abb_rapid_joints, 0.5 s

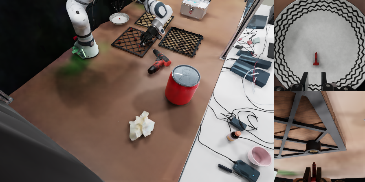R joints 56 40 -12 -101 -15 88 -20, 360 -290 74, -26 -78 -56, 95 -32 0, 11. L joints -84 9 -22 -142 35 152 -95, -104 44 82, 18 -15 -97, -66 -75 0, 22. Camera 852 -1149 859, -30 48 -83, 85 52 0
T_ROB_R: MoveAbsJ [56.3,39.7,-12.1,-101.2,-15.1,88.2,-20.0], vmax, fine, tool0;
T_ROB_R: g_MoveTo 11.3;
T_ROB_L: MoveAbsJ [-84.2,8.9,-21.5,-141.9,35.3,151.9,-94.7], vmax, fine, tool0;
T_ROB_L: g_MoveTo 21.7;

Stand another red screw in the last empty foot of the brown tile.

T_ROB_R: MoveAbsJ [56.8,41.2,-11.9,-100.1,-15.5,87.6,-20.0], vmax, fine, tool0;
T_ROB_R: g_MoveTo 0.0;
T_ROB_L: MoveAbsJ [-84.9,10.4,-20.2,-141.5,39.4,152.6,-99.1], vmax, fine, tool0;
T_ROB_L: g_MoveTo 22.3;
